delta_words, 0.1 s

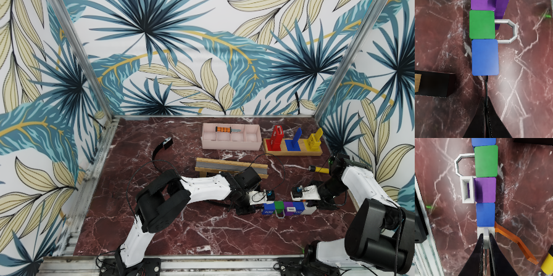R 400 788 324, -20 98 -1, 1 1 100, 8. L 184 833 323, 49 87 -2, -1 -2 -100, 3. Camera 865, 1 77 63, 100 -1 0

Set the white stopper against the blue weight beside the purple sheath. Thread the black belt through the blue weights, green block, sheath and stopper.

R right 0 close 8 L right 9 up 3 away 2 tipaway 1 tipright 1 close 3
